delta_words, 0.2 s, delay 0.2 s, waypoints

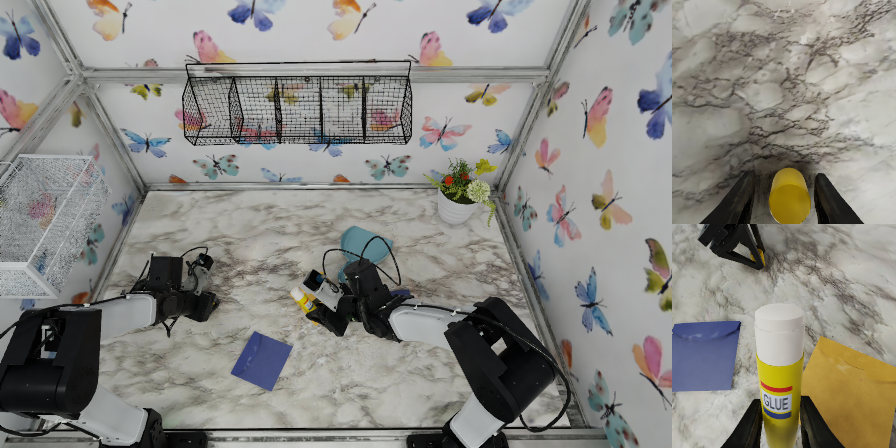R -52 796 400, -76 59 27, 38 7 92, 24. L -324 857 457, 19 84 50, 93 0 -36, 40. Camera 876, 0 77 64, 100 0 0

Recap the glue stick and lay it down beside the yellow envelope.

R left 1 tipaway 0 close 24 L down 1 near 2 tipaway 0 close 3
